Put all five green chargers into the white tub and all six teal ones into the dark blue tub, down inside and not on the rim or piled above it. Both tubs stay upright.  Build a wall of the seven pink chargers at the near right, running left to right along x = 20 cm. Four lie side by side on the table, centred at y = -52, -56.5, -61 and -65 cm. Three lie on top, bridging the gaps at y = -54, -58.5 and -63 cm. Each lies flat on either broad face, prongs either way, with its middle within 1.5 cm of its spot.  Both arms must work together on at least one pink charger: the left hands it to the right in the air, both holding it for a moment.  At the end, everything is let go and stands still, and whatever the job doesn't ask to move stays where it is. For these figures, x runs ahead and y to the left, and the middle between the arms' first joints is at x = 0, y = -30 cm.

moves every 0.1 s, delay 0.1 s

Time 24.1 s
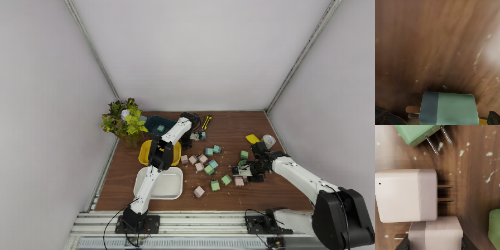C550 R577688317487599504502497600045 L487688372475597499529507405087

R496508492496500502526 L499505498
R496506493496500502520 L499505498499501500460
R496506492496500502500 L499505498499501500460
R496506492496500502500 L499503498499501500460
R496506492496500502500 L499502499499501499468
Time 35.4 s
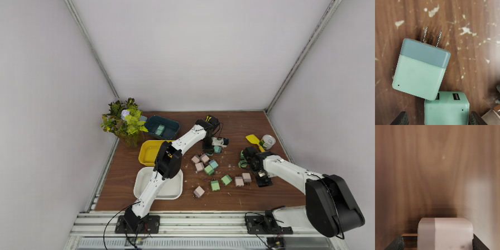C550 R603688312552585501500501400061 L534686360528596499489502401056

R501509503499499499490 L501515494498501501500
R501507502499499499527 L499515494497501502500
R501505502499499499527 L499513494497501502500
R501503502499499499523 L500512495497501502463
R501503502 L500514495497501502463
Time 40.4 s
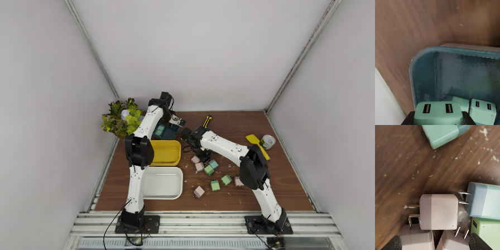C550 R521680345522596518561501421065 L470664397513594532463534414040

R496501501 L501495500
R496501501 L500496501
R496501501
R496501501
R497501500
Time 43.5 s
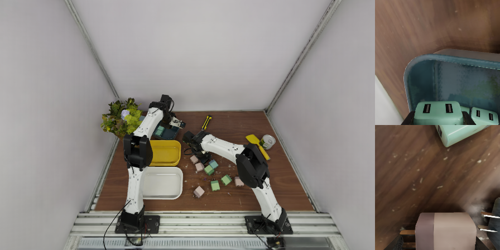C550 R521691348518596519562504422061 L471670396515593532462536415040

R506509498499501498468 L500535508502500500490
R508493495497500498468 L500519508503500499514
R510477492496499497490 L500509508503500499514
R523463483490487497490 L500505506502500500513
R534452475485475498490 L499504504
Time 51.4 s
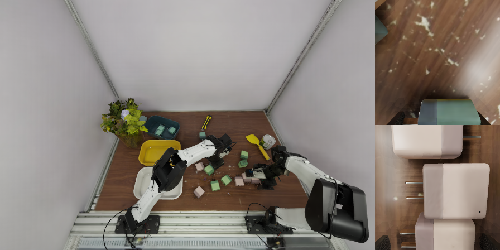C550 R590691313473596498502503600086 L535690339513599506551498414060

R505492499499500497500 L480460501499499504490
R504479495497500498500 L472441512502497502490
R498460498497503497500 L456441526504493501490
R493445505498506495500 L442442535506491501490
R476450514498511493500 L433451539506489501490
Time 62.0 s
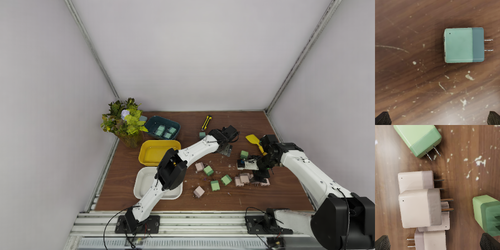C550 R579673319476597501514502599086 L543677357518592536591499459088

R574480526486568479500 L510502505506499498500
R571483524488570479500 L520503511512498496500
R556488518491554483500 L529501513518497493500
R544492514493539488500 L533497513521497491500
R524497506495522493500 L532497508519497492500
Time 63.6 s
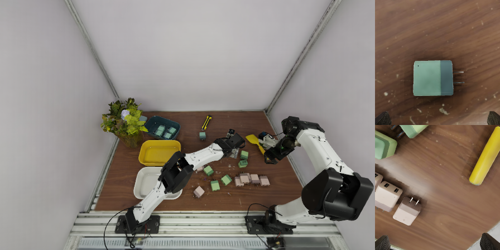C550 R607663332498600500585502553086 L555680360525580554592498460088

R504502501 L502490503503499499500
R504502501 L501491503
R504502501 L501491502
R504502501 L502491502
R503502501 L502491502
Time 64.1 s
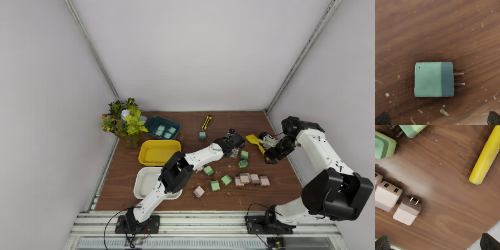C550 R607663332498600499586502552086 L555680360525580555592499460088

R502502501 L501491503
R502501501 L501491503
L501491503
L502491502
L502492502
L502492502
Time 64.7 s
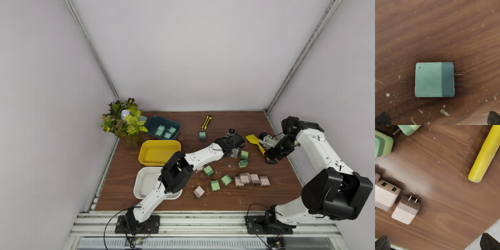C550 R608663332499600499586502551086 L554680361525580555592499460088

L502492502
L502492502
L502492502
L508500511502501497500
L515509519502501496500
L517520523502502497500
L514535521
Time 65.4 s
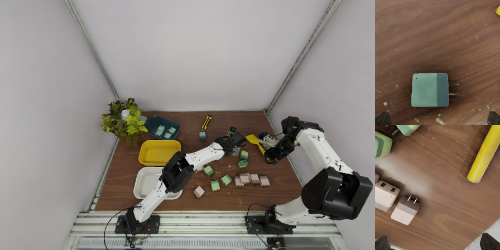C550 R608663332499600499586501551086 L558678364528576558592497461088

L505537515497503503500
L502529510496503504500
L502516504497503502500
L501509500497503502500
L500510497497503502500
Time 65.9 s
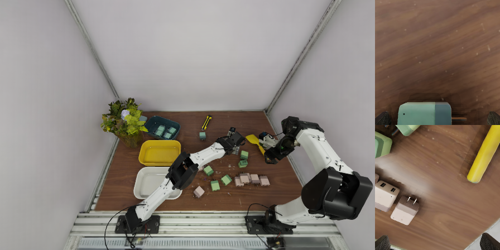C550 R608663332499600499586501551086 L561687370527577558592497461088

L500510498497503502500
L499513497497503503460
L498513497497503503460
L498513497497503503460
L498513496497503503479
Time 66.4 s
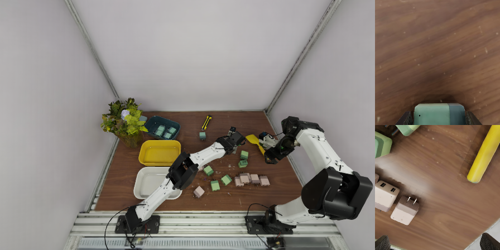C550 R608663332499600499586501551086 L561686370527576559592497461047

L498513496497503503483
L498513497497503503483
L498513496497503503483
L498513496497503503490
L498513496497503503490
L494502494496503504490
L491490493495503505490
L474473497496502508490
L460456503498500509490
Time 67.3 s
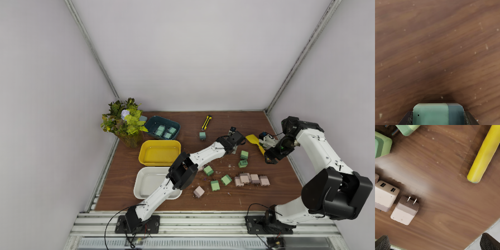C550 R608663332499600499586501551086 L560685369526578557592498460045

R490501498502500499500 L440449515502498509490
R480503495503501498500 L428441525506497508490
R460505486505501497500 L419447528506497510490
R444504479507500496500 L418457529507497511490
R434502476509500497500 L417471523503497515490
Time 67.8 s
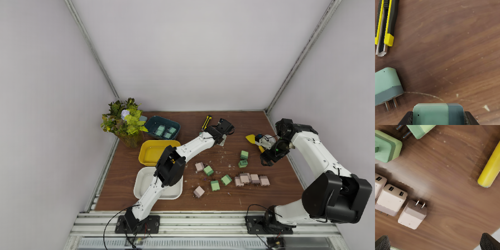C550 R601665330501600500585499553086 L536672376514581558593510464045

R433503477510502498500 L416480517500498518490
R435505478510503500500 L417479516498499518490
R437506479510504501500 L415477514497499518490
R438506480511505503500 L415470516498499517490
R438505481512506505500 L417465517499499516490
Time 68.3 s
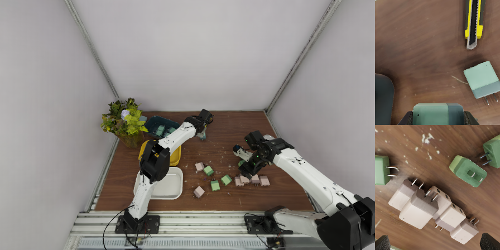C550 R572667318502600509578493562086 L504666387495582557592526470045

R435507480511505506500 L418469516497499516490
R432509480510505507500 L419473516495500515490
R425506480509504511500 L421477517495500514490
R419504481509504513500 L421484518494500513490
R416504480508504515500 L430495519495501511490
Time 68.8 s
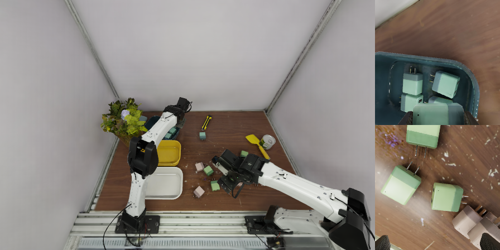C550 R544670307496598518574491567086 L471658397479582553588540473045

R412501480507504517500 L439505522496501508490
R418504484506504516500 L459523512495502507490
R426507487505503515500 L477535504493502505490
R453515494503504510500 L493524499496503503490
R475521499502504505500 L503510498498503502490
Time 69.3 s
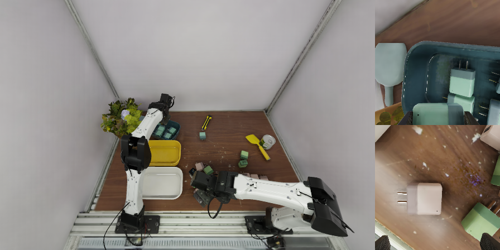C550 R515677296484597520572497569086 L449661402470582548585546474045

R490511500500503503500 L505502499
R497504496498501502500 L505499500
R499499496 L504499499
R499499496 L503499499
R499499496 L502499500
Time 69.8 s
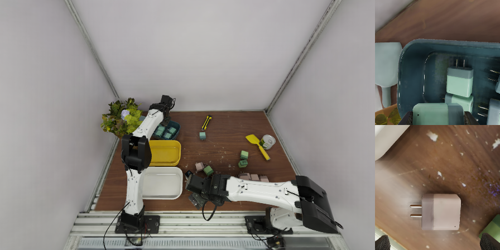C550 R511680296483597519573499569086 L450663402470583547584547473045

R499499497 L502499499
R499499497 L502499499
R499499497 L502499499
R499499497 L502499499
R499499497 L502499499
R500499498 L502500499
L502500499
hold
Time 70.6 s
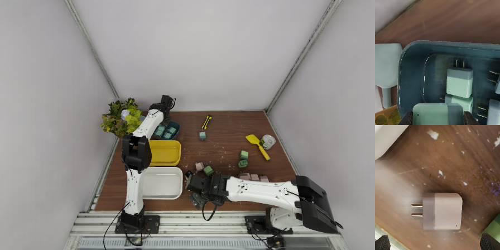C550 R512681295483597519573500568086 L450662402470582548584547472045

R499497500
R499497500
R494509503501500503500
R490520506501500504500
R490528508
R489532508500499502500
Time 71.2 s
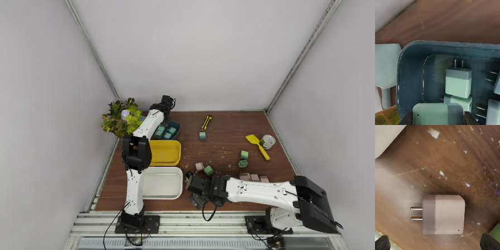C550 R511684295481596519573501568086 L450663402470583548584547472045

R491526508 L496503509502500498490
R492518506500499501500 L493507518504500497490
R494511504 L493526515502500497490
R496509503500498500500 L495545509499500498490
R499509503500498499460 L496552502496500499490
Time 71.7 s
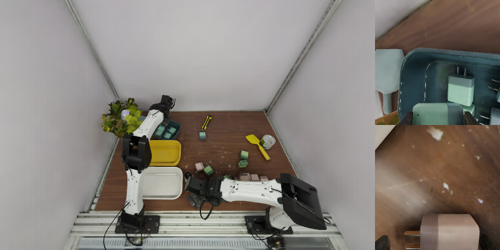C550 R509691297480596518574502567086 L450664405470581551584547473045

R500510502500498498460 L498548499495501499490
R500509502500499498460 L500528503498501498514
R501508501500499498468 L500513505500500497514
R501508501500499498468 L500506506501500497512
R501508501500499498468 L500507503
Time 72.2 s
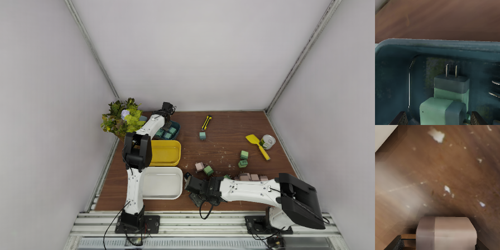C550 R509691297480596518573503568061 L449676404470583548583547471057

R501508501 L499508502
R501508501 L499509501
R504494500499498497490 L499509500
R507480499499498496490 L499509500
R521465500498494494490 L499496495495502499511
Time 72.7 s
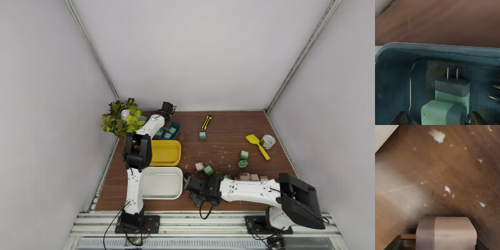C550 R509691297480596518573502568061 L449675405470582549583547472057

R532452501497490493490 L499483489492505499511
R554453504496482492490 L511462480489514501506
R570462505494476491490 L523444473488522501500
R580475504492469491490 L539450456485531503500
R583485500490465491490 L551460442483538504500
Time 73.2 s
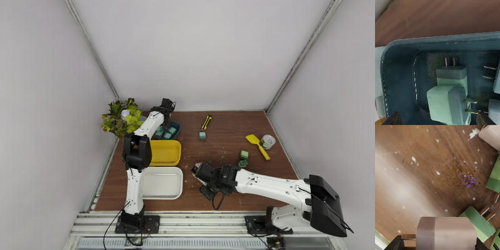C550 R524678301485598513564500577061 L451668401473585545578547458068

R575489497489462496490 L561481431480545505500
R567488495490462501490 L562500426477549506500
R558488494492463506490 L558512427475551507500
R552488493494465509490 L556514427475552508500
R546489493497467511490 L555510428477554507500
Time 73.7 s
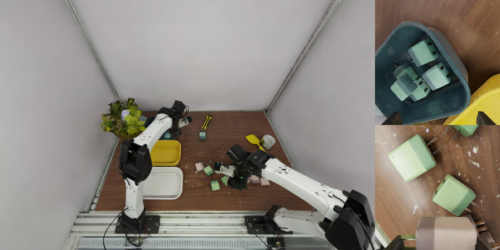C550 R554674307486599500538506592061 L475661378488593536537538415068

R542489493498469512490 L554506426477555506500
R539490494500471512490 L554504427478554505500
R537491496502473513490 L553505429478553504500
R532494498503477512490 L553505428478551504500
R528498500503481512490 L552506429479550503500
